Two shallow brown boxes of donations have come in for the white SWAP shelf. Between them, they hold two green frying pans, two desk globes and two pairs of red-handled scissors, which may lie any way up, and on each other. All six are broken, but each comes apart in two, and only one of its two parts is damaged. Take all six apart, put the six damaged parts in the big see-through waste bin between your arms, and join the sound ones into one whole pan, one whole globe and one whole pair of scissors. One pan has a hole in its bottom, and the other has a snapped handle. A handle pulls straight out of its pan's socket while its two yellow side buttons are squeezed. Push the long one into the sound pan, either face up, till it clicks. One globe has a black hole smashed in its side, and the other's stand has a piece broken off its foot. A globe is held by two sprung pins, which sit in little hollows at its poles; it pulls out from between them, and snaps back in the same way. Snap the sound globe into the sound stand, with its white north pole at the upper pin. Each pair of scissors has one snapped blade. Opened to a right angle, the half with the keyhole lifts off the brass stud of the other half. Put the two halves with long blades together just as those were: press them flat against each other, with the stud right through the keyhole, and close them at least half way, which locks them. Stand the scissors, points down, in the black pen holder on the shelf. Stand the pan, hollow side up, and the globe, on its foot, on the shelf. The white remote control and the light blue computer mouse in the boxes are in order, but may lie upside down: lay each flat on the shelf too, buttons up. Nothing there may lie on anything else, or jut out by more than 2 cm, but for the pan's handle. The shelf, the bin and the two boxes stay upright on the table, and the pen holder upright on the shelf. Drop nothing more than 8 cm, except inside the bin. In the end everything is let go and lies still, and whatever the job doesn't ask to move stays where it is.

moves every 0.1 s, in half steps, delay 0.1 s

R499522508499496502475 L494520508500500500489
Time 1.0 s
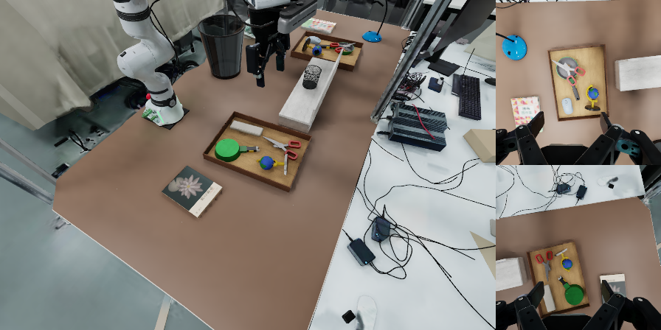C555 R516593381513598489439499421088e417556462 L648607644499600499447498415088e543552701

R495542515501492503475 L487538514500498500489
R494562524501488503476 L483558523500498500492
R490562526499488502486 L480558524
R491564529499488502500 L480560526
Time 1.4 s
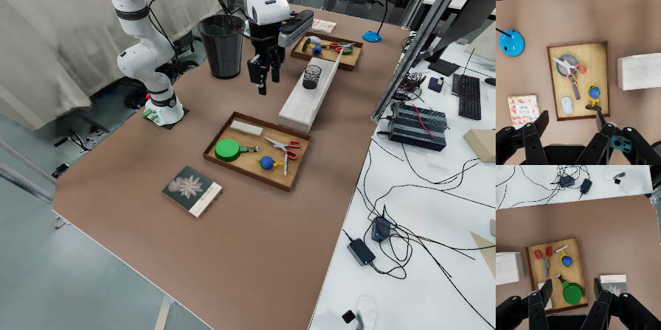C555 R515600383512599490443498418067e415555464 L646614646498600499448498415076e541551703

R491566529499488502500 L480560524
R491566525500488504500 L480562526501498498500
R491564525500488504500 L482562525
R492562527499488502500 L480560524
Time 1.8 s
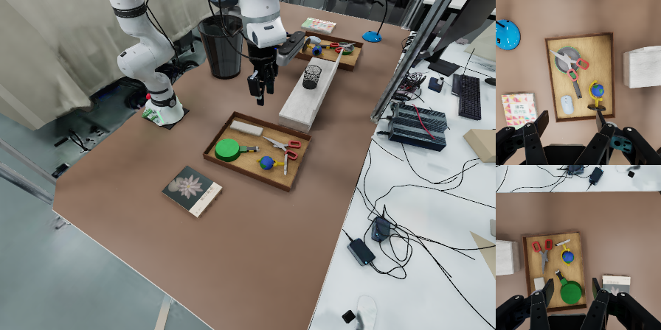C555 R513614389510599491451498413062e411552468 L642627651498600499448498414076e536550706

R490564526499488502500 L482558525499498497500
R488566526499488502500 L481560527
R491564525501486503500 L480560526
R493564525501486503500 L480560524
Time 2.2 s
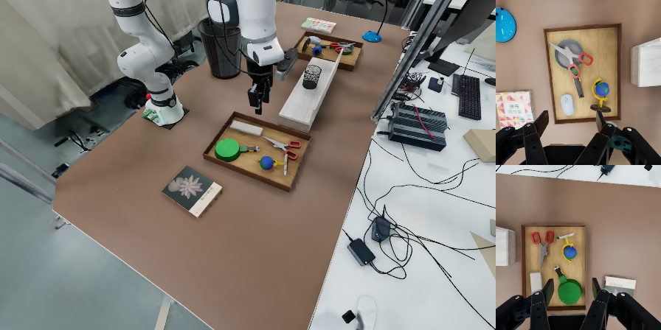C555 R512629395508599493460497408062e409552470 L637641656499600499450498414076e532549709

R492564527501488503500 L480558524501498498500
R494564528499488502500 L481560527
R492564527499488502500 L481560527
R490562526501488503500 L482560525501498498500
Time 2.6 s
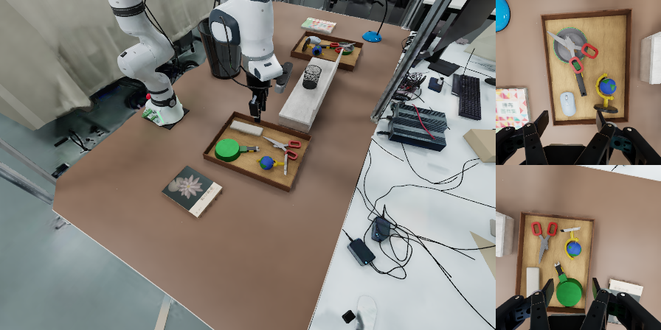C555 R510643400506600494469497405062e409551471 L633654661499600499451499413076e530549710

R491562525501488503500 L482560525
R494564524501488503500 L480560524
R496566524502488501500 L480560524
R493566525501486503500 L482560525500498500500
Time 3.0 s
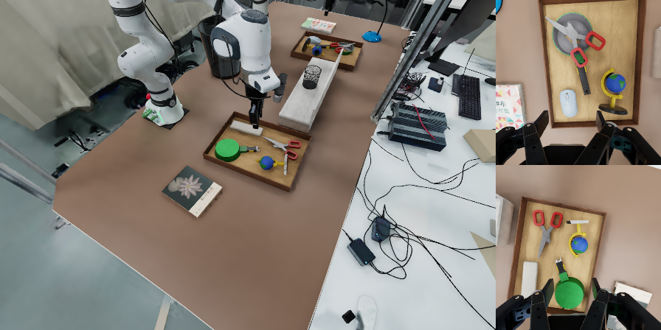C555 R508656405504600496478497403062e409552471 L629666666499600500451499413076e530549710

R493564525501486503500 L482560525
R495566526501488503500 L485560524
R494566524500488500500 L483560523499498497500
R494566524500488500500 L482562525
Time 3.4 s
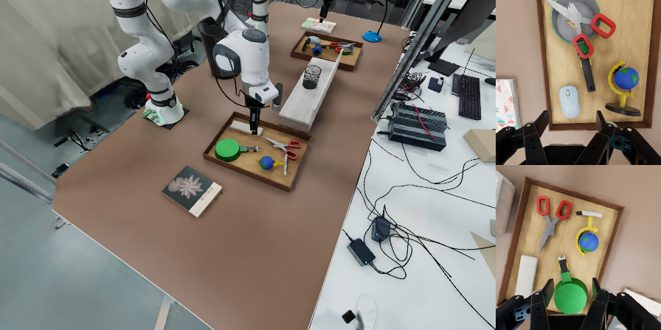C555 R507669411503600497487498401062e412552469 L625678671499600500453499412076e532549710

R493564525501488503500 L482562525
R496564524501488503500 L484558521
R495566522501488503500 L486554520501498498500
R492564523502488501500 L488548517
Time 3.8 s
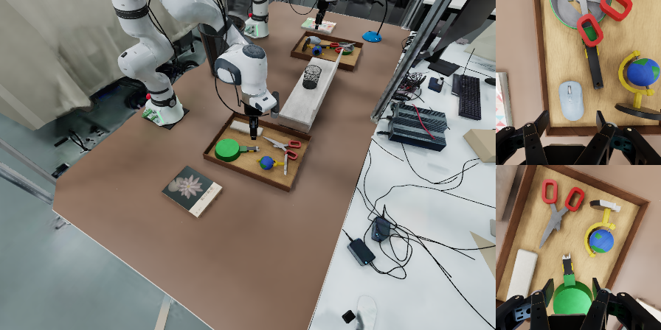C555 R505683416501600499496499400062e416554467 L621691676499600500454499411076e535550708

R495556522502488501500 L492542514
R499532513500492500500 L497524507
R500528511500496500500 L498520504
R498528510499496502500 L498520504
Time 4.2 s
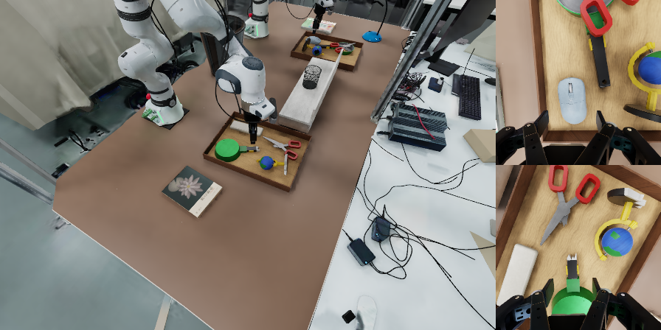C555 R504693419500600500503500400062e420556465 L620698678500600500454500411076e540551707

R498530510502496501500 L498522504
R500526504 L501518503
R500518500500498500500 L502512501
R501518503 L500512500
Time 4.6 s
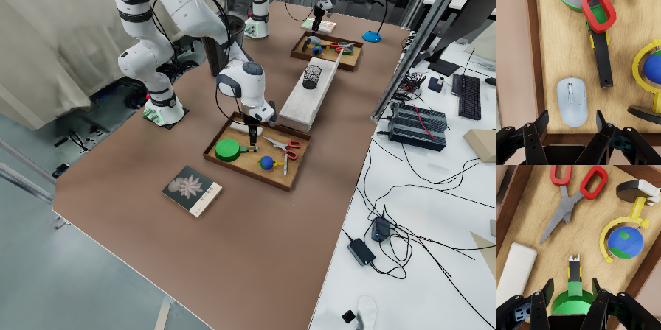C555 R504698421500600500505500400062e422557464 L619701678500600500454500411076e542551705

R500516504 L500512500
R501512503 L500506500
R500514500
R500516500
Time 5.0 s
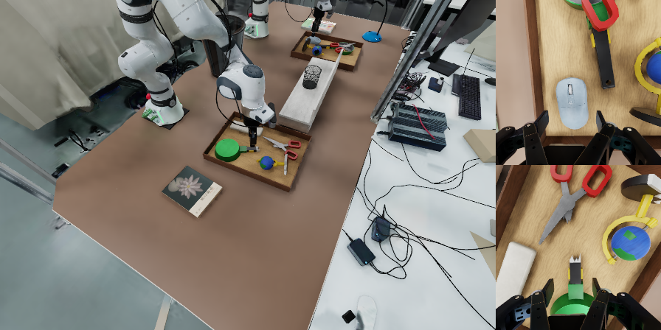C555 R503701421500600500506500400062e424558463 L619703678500600500454500411076e544552705

R500514500
R501506498
hold
hold
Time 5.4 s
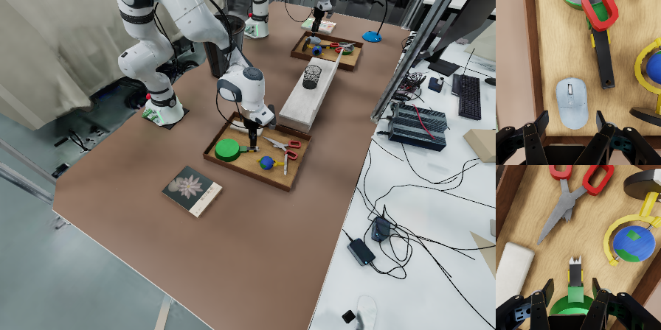C555 R503703421500600500506500400062e425559462 L619703678500600500454500411076e544552705

hold
R496520498500500500483 L499518502500492500500
R495538498500500500483 L496534505500486500500
R495532496500500500485 L498530504500490500500
R499526497500500500495 L501524503500494500500
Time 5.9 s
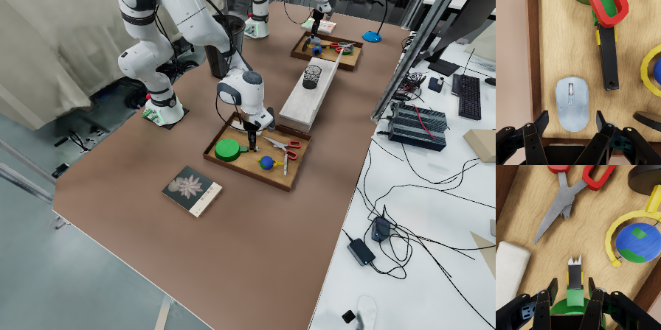C555 R503708421499600500506500400048e427560460 L619707679500600500459500409076e546553703

R501518498 L502520501500494500500
R498524499 L499524502
R501522498 L500524500
R501514498 L501516498
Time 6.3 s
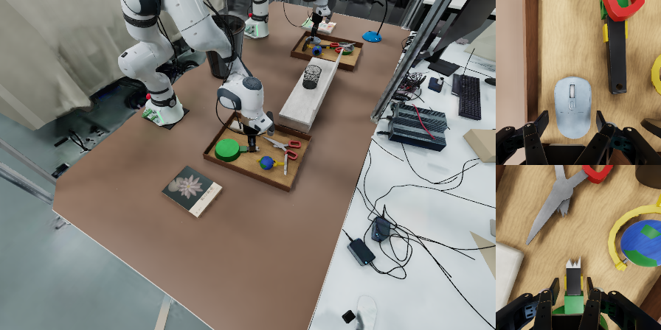C555 R502712421499600500506500400045e430562458 L618712680500600500462500407076e551555701

R502512501 L503516499
R502512501 L503514499
R501510498 L503512499
R501506498 L503512499
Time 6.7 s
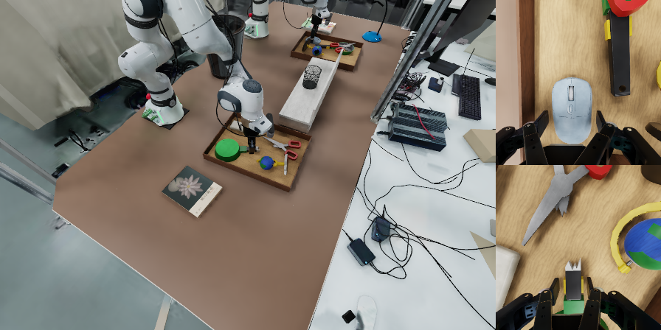C555 R502715421499600500506500400045e431564457 L618715679500600500462500407076e553556700

R501508498 L503516499
R502506501 L503512499
L501504498
hold
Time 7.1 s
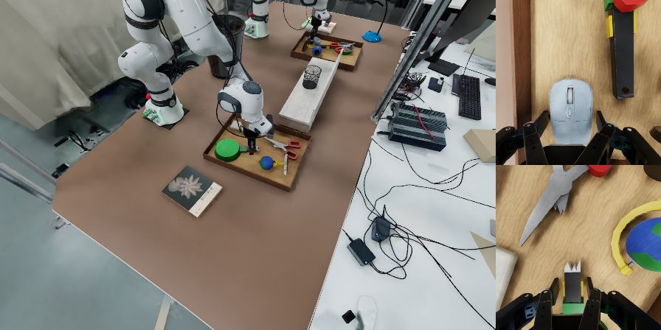C555 R503716421499600500506500400045e432564457 L618717679500600500462500407076e555557699

hold
hold
R498498499500502500460 L502498501500498500460
R498500499500502500460 L500498500500498500460
R500500500500500500460 L500500500500500500460
